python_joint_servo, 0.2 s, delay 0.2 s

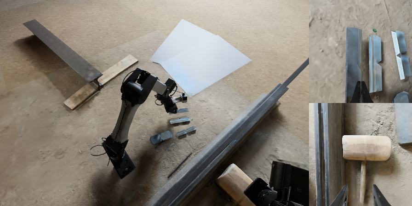R joints 34 90 91 -71 12 28, 308 -148 325, 39 1 -92, 6 -100 1, 39. L joints 17 128 73 -22 28 36, 426 359 46, 32 -39 -86, -42 -88 24, 3. Camera 12 16 902, 34 46 -82, 81 -59 0
right.servo_j([0.592, 1.570, 1.587, -1.240, 0.215, 0.490])
right.gripper.move(0.039)
left.servo_j([0.303, 2.233, 1.272, -0.390, 0.483, 0.629])
left.gripper.move(0.003)

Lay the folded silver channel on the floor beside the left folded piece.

right.gripper.move(0.040)
left.servo_j([0.308, 2.246, 1.263, -0.400, 0.504, 0.630])
left.gripper.move(0.000)
